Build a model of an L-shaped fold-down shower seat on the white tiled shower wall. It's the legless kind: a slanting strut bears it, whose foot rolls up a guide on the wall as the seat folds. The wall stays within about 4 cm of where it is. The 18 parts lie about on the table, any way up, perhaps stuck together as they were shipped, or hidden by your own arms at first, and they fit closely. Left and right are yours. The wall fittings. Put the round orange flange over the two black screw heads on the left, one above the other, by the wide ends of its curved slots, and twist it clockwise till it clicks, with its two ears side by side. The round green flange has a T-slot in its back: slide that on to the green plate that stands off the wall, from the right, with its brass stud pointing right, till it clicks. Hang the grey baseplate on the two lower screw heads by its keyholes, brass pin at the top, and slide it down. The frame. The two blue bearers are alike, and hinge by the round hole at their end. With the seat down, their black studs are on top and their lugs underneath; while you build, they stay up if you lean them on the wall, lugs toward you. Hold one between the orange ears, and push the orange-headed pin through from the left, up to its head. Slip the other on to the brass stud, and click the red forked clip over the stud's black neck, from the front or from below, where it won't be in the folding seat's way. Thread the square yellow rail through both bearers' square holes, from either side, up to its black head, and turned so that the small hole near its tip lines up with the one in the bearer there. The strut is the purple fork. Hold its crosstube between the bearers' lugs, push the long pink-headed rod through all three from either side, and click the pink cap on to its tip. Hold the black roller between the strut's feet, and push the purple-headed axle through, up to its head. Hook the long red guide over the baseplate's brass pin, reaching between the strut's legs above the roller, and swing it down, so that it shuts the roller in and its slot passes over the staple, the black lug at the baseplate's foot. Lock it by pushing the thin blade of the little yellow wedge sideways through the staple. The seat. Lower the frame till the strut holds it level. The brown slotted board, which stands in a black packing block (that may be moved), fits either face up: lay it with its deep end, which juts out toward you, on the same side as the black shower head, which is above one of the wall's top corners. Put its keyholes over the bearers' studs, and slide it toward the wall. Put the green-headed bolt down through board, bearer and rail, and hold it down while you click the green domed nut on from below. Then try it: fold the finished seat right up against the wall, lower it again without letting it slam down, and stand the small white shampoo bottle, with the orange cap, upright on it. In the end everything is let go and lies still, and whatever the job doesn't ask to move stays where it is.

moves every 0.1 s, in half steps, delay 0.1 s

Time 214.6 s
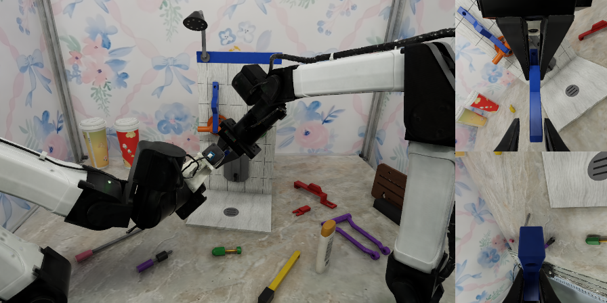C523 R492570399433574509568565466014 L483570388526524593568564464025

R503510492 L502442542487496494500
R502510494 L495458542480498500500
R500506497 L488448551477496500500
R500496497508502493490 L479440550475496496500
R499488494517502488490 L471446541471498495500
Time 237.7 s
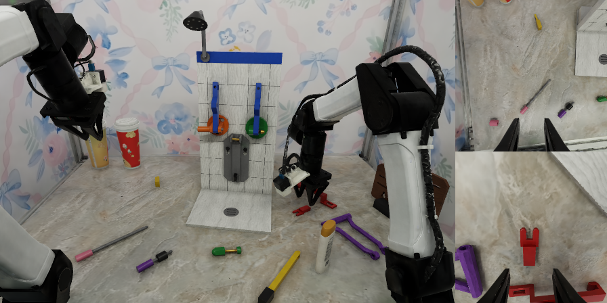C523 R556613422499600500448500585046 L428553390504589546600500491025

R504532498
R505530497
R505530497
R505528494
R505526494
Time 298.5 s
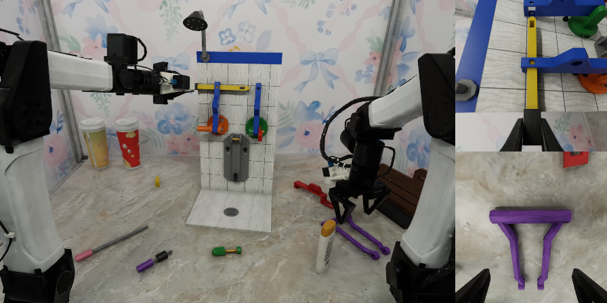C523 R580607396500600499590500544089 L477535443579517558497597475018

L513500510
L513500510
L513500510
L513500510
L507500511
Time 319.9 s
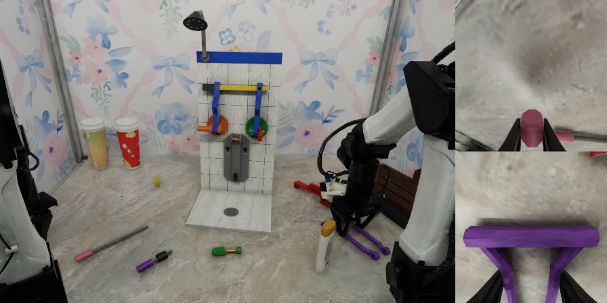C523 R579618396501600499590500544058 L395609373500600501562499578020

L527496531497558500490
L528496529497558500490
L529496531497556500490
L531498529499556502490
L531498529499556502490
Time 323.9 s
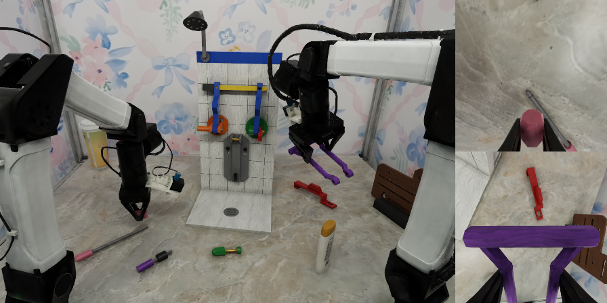C523 R555568407527590535588462529059 L445609397499600501519501402020

R470430509537512496490 L541502499498534499490
R460424515543512501490 L547502499498540499490
R461426518547512501490 L548502497498544499490
R469440517542512502490 L542502498498538499490
R463442522545512507490 L544502496498540499490
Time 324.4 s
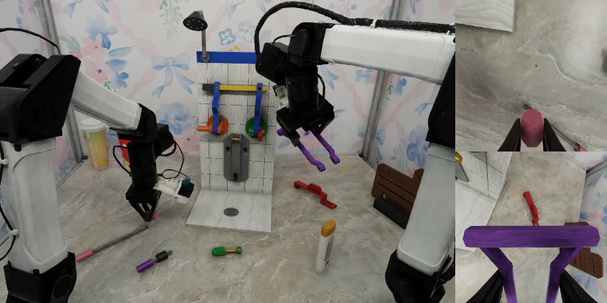C523 R545556407527581553588458521059 L452610397499600501495501400020

R452438529550514511490 L548502494497544500490
R459446529544512512490 L541502497498536499490
R447448535549512515490 L543502493498540499490
R438458540550512517490 L544504489497544500490
R446468536542510515490 L540504491497536500490
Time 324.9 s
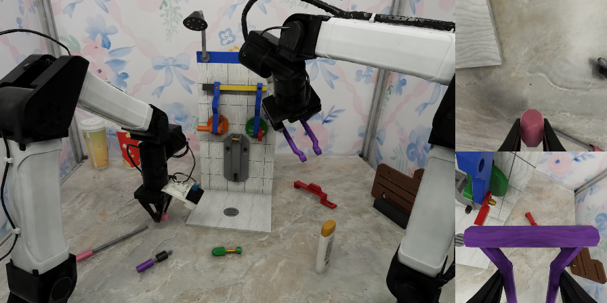C523 R536548408523569569591460510059 L459610396499600502472501404020

R436480539545510517490 L544504489497538500490
R431490545545512520490 L545504487497542500490
R438498540540510517490 L540502488498536499490
R431510542541510519490 L542504485496538499490
R429516546544512522490 L542504485496540499490
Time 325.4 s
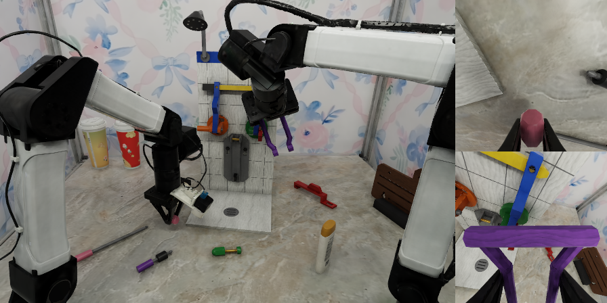C523 R524547412517556581595468502059 L466610394499600502451501413020

R435516541540512521490 L541504487496536499490
R428522537544512525490 L546504480497542500490
R428524533548514530490 L549504477497544500490
R446518526540514527490 L540504481496536499490
R467504522530512521490 L525504487496524499490
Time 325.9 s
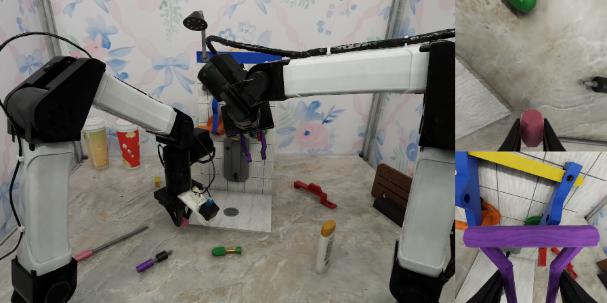C523 R511554416513541590598478496059 L473610392500600502431501428020

R487490520520512516490 L512504491496512499490
R499488514517510511490 L509504492496506499490
R501496511512510507490 L508504493
R503500510509508505490 L508504493
R502502507506506502490 L507504495
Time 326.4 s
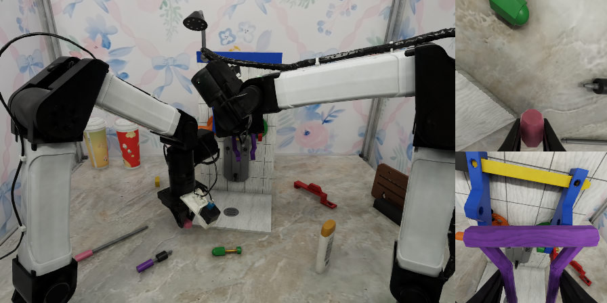C523 R509552417513535593598485492059 L474611392499600502428501430020

R501506506504504501490 L507502495
R499508504 L507500495
R500508503 L505500494
L502500494
L501500496
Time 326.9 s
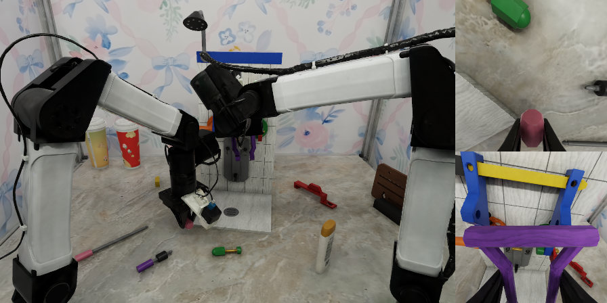C523 R509552418515533593598486489059 L475611391500600501428501431020

hold
hold
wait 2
R493506505505502504490 L473506502500506500490
R490510510507502508490 L450510502500512500490
R489512511508502509490 L444512500500514500490
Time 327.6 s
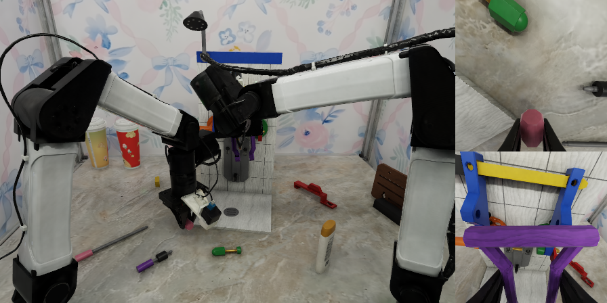C523 R509553418515532594599487489059 L473612390500600499426499433020

R487510513509502507490 L442506503503514500490
R489506511511502509490 L455496508508514496490
R489502511511502509490 L463496509508514496490
R490500510509502507490 L467498507507512498490
R490498510508502506490 L469498507507510498490
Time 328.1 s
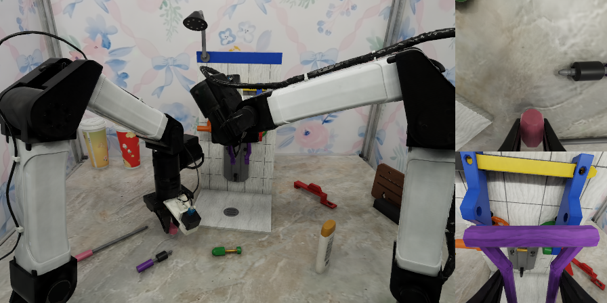C523 R507556420514528595599492487059 L464614390499600497421498438020

R492498507506502505490 L475498506507508498490
R491502508506502505490 L481494505507506498490
R490508510508502506490 L488494506507502498490
R489510511508502506490 L490494503
R489510511509502505490 L490494503
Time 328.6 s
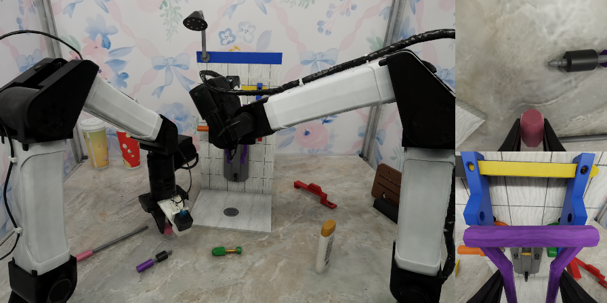C523 R505557421515525596599497486059 L462614390499600498419498441020

R491502508508500503490 L490494503
R495498506505500504490 L490494503
R495494503 L492494504
R496494502 L495496503
R496496502
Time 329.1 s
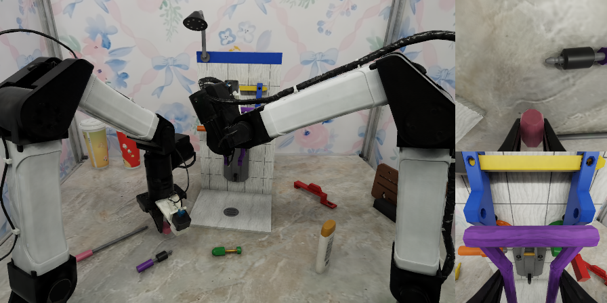C523 R505558422514523596599499485059 L462613391500600500419500441020

R498496503
R498496503
R496496502
hold
hold
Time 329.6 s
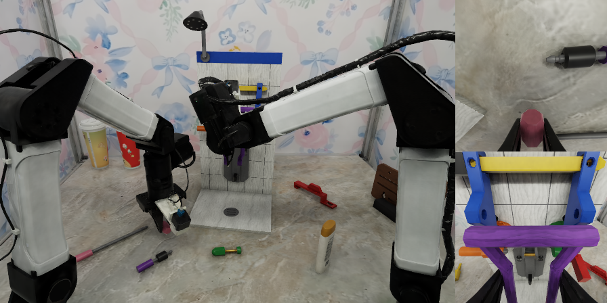C523 R504558422514522596599499486059 L461614391500600500419500441020

R499494502
R499494502
R499494502
R499494502
R500494500
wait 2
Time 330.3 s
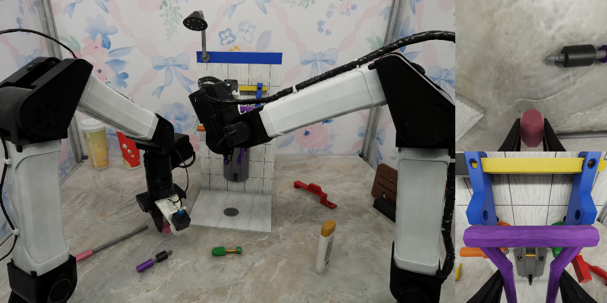C523 R504557422514522596599499486059 L461614391500600500419500441020

hold
L500508500
L500514500
L500520500
L502522501
L503520502
L502522504
L502524504
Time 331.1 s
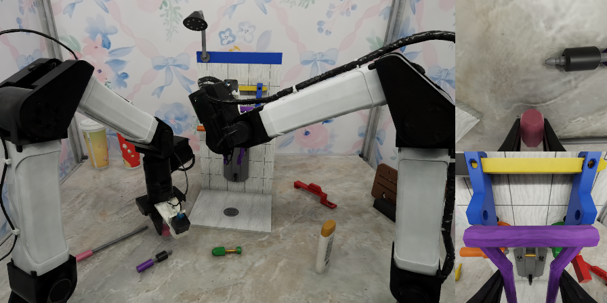C523 R504557422514522596599499486059 L461615391501600502419501441020

L502524501
L500522500
L500518497
L500516497
L500516497
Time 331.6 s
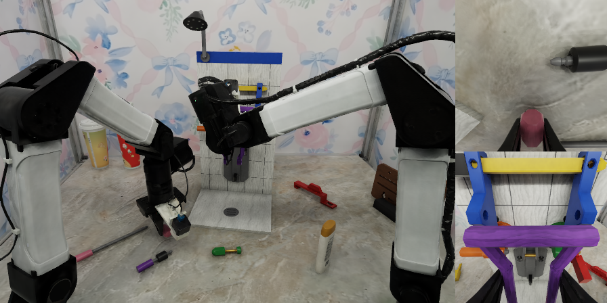C523 R504557422514522596599499486059 L461616391501600502419502441020

L500516497
L500514497
L498508499
hold
hold
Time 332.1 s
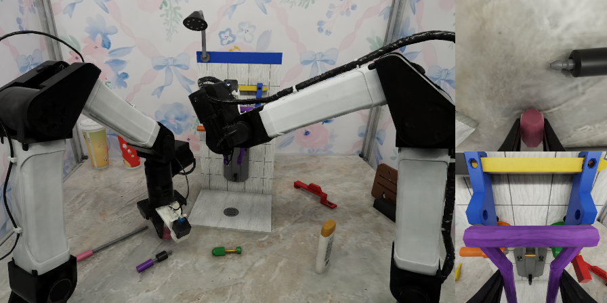C523 R504558422514522596599499486059 L461618391500600501419501441020

hold
L500502500499502502528
L500500500499502502528
L500500500500500500519
hold
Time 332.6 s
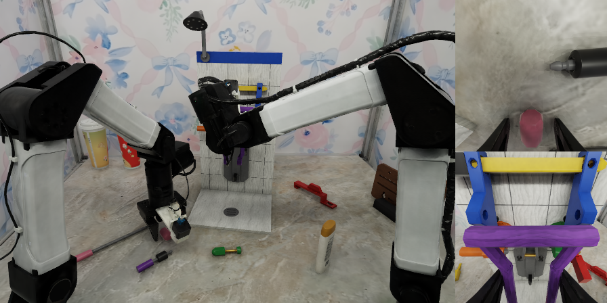C523 R504558422514522596599499486059 L461619391500600500419500441047

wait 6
R501500511 L500472500
R504500524 L501446498
R503500522 L495432496500494497500
R498500516 L491428495502488494500
R489500507 L474450485497474490500
R488502503 L463470473496462486500
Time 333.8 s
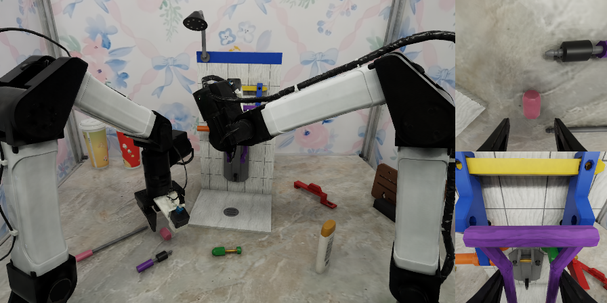C523 R506557425516522596599498484059 L459610391501600502421502438047

R488502503 L458486467494452482500
R488502503 L458494459492450481500
R490502503 L463492466493448479500
R492506504 L468492472494448478500
R493508502 L470492474497448478500
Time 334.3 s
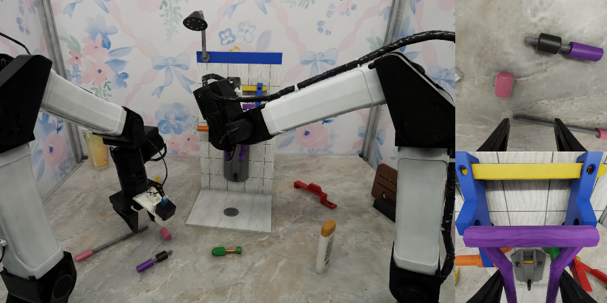C523 R505556425514522597599500485059 L448608386509600502445506417047

R496508502 L470492474499448476500
R497510500 L470492477499448476500
R499508502 L470490479499448476500
R500506500 L472490481499450476500
R500504500 L472492478499450476500
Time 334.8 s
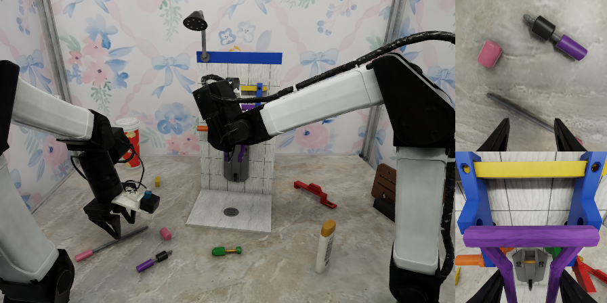C523 R505557425514522597599500486059 L439607380519598506477510403047

L472492478499450476500
L471492475499452476500
L471492475499452476500
L473492473499452476500
L473492473497452475500
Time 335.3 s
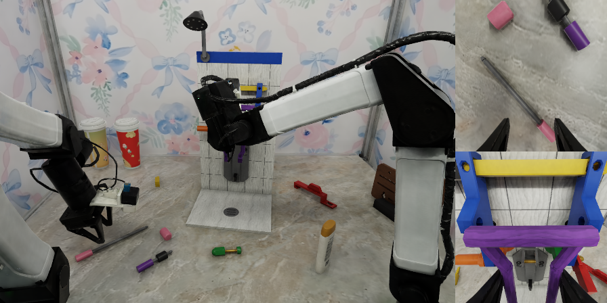C523 R505557425514522596599500486059 L429606376525596514511512401047

L473492473498452473500
L473492473498454473500
L474492475500454474500
L476490476500456474500
L474490477500456474500
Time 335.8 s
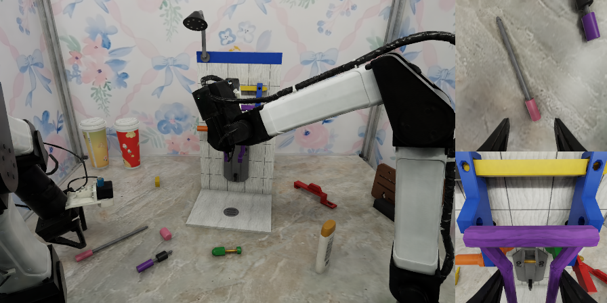C523 R505557425514522596599500486059 L419605371529593524544509411047

L476492479500458474500
L482492481501462476500
L490494484502470478500
L505502494501482483500
L514510501503490487500
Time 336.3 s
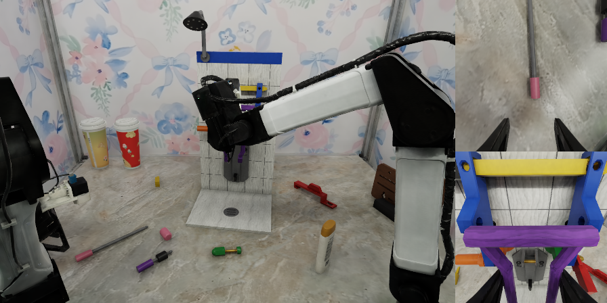C523 R505557425514522596599499486059 L412604367530590531566503425047

L521514506503494487500
L514516511503494490500
L510514516506494492500
L509514517505494494500
L509510515505496494500
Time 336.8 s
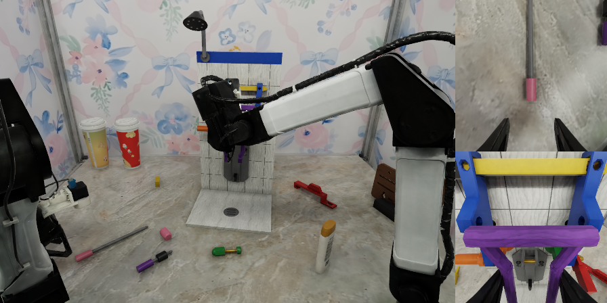C523 R505557425514522596599499486059 L414608367532589531569500428047

L508504516505496494500
L507500513505498494500
L509500512505498494500
L510500510505500494500
L511500509503500492500
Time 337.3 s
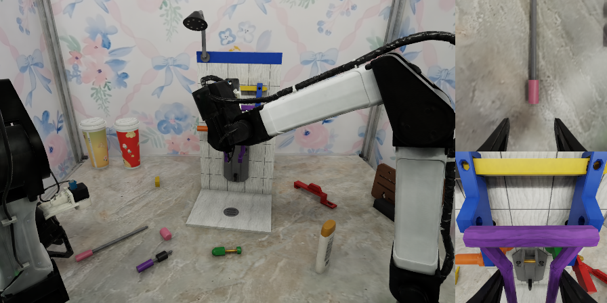C523 R505557425514522596599499486059 L414608368532589532570501428047

L509498507502500494500
L506498505
L503498502
hold
hold
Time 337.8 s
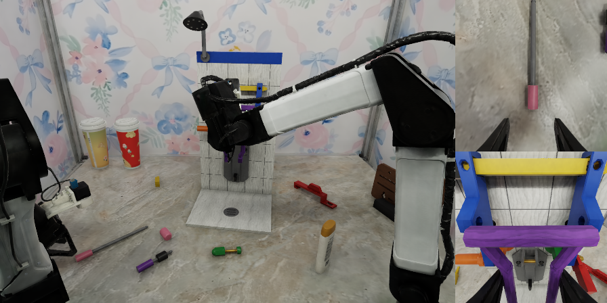C523 R505557425514522596599499486059 L415608369535588533570500428047

hold
R502502504 L506516505
R501502508 L511528509500502500500
R499502507 L511528509
R500500510 L506526512
R501496511 L502522517
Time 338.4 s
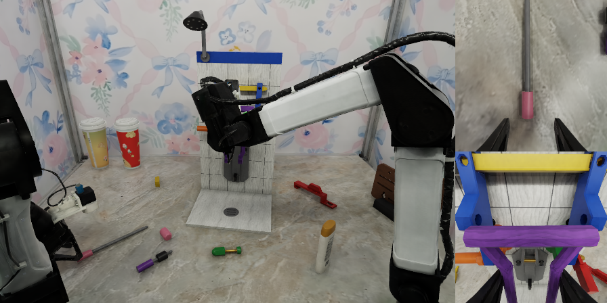C523 R505558425515523596599498485059 L418612369536588532569498427047

R501494511 L503524515503500502500
R499494512 L500518513
R497492510 L497514513
R496492512 L499514512
R497492513 L500516510
